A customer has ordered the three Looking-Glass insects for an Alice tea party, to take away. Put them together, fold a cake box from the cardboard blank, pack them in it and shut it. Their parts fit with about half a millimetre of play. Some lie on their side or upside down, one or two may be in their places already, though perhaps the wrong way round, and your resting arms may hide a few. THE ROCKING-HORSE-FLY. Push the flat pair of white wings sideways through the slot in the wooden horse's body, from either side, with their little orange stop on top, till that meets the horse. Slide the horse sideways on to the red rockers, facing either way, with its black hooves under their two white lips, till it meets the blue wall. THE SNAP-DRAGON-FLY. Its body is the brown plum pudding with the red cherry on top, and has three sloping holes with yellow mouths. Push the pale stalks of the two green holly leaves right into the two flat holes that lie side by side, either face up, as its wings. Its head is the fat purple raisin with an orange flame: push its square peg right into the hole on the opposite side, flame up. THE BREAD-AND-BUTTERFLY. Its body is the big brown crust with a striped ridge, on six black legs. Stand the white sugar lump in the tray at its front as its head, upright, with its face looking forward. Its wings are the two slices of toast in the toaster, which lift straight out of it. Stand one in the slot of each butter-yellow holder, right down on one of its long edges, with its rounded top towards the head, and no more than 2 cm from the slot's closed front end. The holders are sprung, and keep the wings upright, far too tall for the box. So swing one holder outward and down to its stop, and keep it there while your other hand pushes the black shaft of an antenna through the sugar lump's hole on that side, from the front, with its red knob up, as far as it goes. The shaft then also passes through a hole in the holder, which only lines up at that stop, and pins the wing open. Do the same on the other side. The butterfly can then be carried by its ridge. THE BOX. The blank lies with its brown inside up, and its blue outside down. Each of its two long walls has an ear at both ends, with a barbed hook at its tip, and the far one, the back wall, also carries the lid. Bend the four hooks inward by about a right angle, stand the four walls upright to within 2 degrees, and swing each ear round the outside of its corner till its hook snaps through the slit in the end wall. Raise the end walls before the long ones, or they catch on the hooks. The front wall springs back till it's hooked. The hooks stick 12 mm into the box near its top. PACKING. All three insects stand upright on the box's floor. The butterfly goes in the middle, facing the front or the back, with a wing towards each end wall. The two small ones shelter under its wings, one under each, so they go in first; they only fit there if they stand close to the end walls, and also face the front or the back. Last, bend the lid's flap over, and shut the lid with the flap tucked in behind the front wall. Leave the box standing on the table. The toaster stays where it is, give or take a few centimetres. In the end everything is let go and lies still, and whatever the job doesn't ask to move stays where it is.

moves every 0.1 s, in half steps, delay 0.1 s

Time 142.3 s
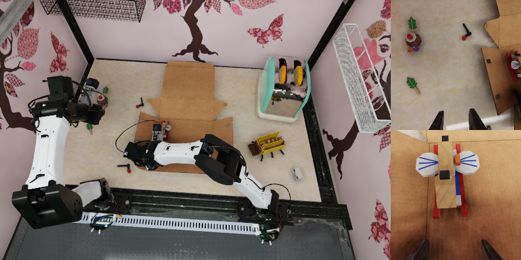C560 R466729357507572569600493497053 L413682368515582555596500473026

R510464501508502499500
R510464501508502499500
R510464501506502500500
R510464501506502500500
R510464501506502500500
R510464501506502500500
R510464501506502500500
R510464501506502500500
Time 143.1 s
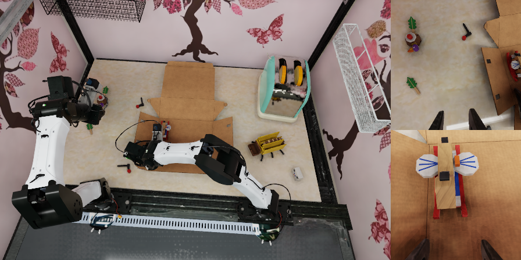C560 R466728357507571570600493497053 L413682368515582555596500473026

R508468501506502500500
R508480501
R506496500
R504504498
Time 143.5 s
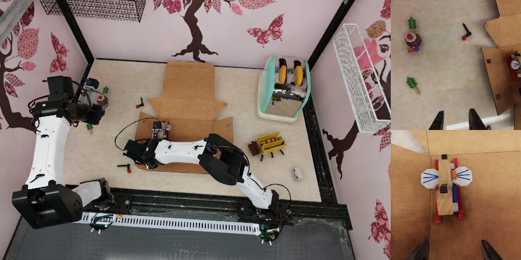C560 R466723358507570571600494496053 L413682368515582555596500473026

R502504498
R502504498
R502504498
R502504498
R502504498
R500504498
R502504498
R500504498
R529496490498508500515 L524508504492498501511
R557490484498518502515 L549516508484494501511
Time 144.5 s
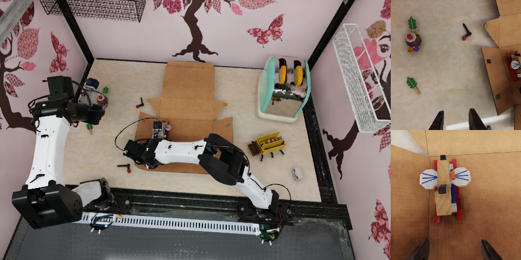C560 R467723358507570571600494496057 L413682368515582555596500473028

R585482478496524502508 L567524511476492504506
R573484480496522502500 L549522506478488504500
R577490482496524502500 L540524503476480506500
R585498482494526502500 L544526501474478506500
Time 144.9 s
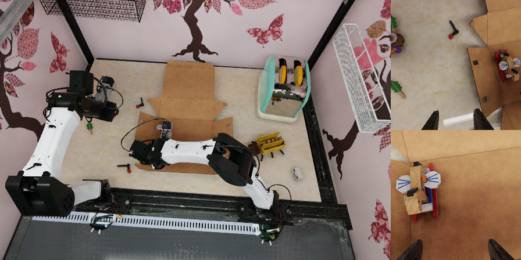C560 R475719355511570570599497487067 L424685370516586548596498471036

R601502476494530500500 L558530502473480508500
R583502482494524500500 L544526499477482508500
R583502482494526502500 L540528497475480508500
R589506481492528501500 L544526497473480508500
